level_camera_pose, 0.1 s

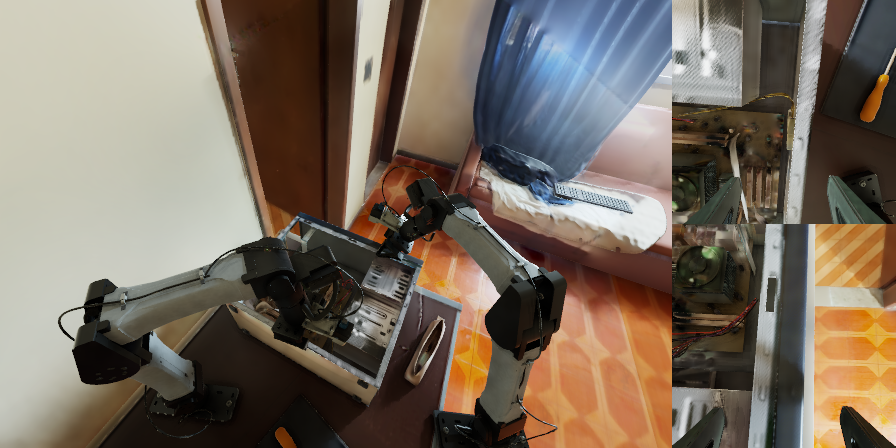R 158 595 491, -52 83 22, 41 2 91, 79. L -43 580 224, 21 97 -10, -39 -1 -92, 60. Camera 804, 2 72 69, 100 -3 0
R540649373448583522541502591079 L489645306521597490461499408060

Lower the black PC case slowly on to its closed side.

R539644372446581523541501591080 L489644305521597488459498409060
